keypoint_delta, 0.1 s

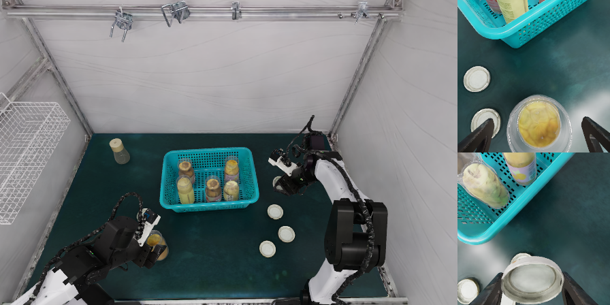R 190 754 503, -43 86 28, 66 8 75, 58. L -229 777 309, 33 76 56, 84 3 -54, 88. Camera 895, 1 76 65, 100 -1 0

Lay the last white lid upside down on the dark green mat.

R515528520536520489520518463 L501495503504490510510496502
